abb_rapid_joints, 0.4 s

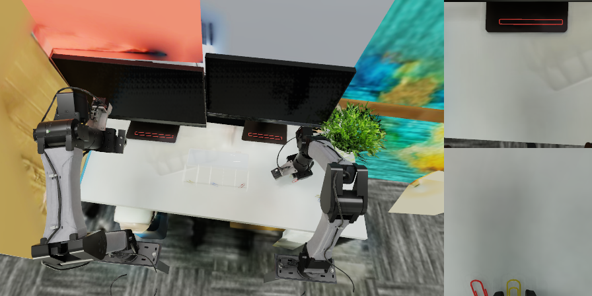R joints 3 112 76 -53 1 -110, 352 -288 13, 0 0 -100, 92 39 0, 17. L joints 13 76 99 -84 6 12, 274 359 305, 48 2 -88, 0 -100 -2, 91. Camera -107 -3 966, 51 2 -86, 8 -100 2
T_ROB_R: MoveAbsJ [3.1,112.3,75.5,-52.8,0.8,-110.3], vmax, fine, tool0;
T_ROB_R: g_MoveTo 16.5;
T_ROB_L: MoveAbsJ [13.2,76.0,98.9,-83.8,6.0,12.0], vmax, fine, tool0;
T_ROB_L: g_MoveTo 91.1;

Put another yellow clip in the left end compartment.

T_ROB_R: MoveAbsJ [3.2,113.3,75.6,-52.9,0.5,-110.3], vmax, fine, tool0;
T_ROB_R: g_MoveTo 2.7;
T_ROB_L: g_MoveTo 91.6;
